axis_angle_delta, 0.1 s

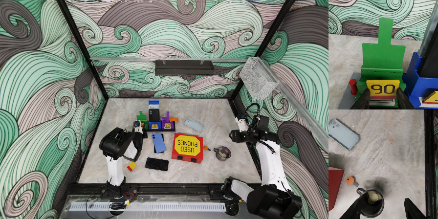R 266 -366 191, 52 3 -85, 6 -100 0, 60. L 398 219 73, 98 0 -21, 2 -100 8, 39. Camera -120 60 894, 64 0 -77, 0 -100 1

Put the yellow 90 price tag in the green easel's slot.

right position: 0.0 0.0 0.0; rotation: -0.45 -0.89 -0.03 0.1; gripper: 6.0
left position: 0.1 0.1 -0.3; rotation: -0.69 0.69 -0.21 0.4; gripper: 3.6
